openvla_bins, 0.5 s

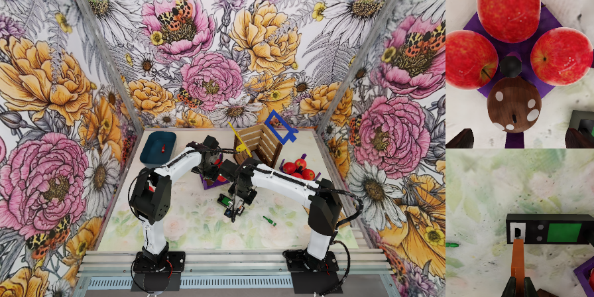R 78 225 812, -1 62 78, -83 -44 34, 8. L -70 130 917, 9 49 87, 89 35 -29, 81. Camera 879, 1 -64 -77

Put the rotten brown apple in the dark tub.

126 133 133 125 129 124 3 128 144 158 128 126 126 226
